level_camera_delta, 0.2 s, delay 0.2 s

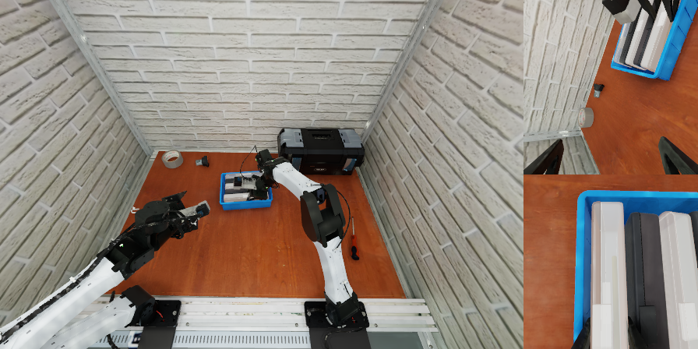R -49 723 460, -56 83 -2, -9 -4 99, 26. L -243 592 343, 21 46 86, 36 78 -51, 87. Camera 800, 1 78 63, 100 -1 0

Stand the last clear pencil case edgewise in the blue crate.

R501505506501500500474 L500500500500500500499
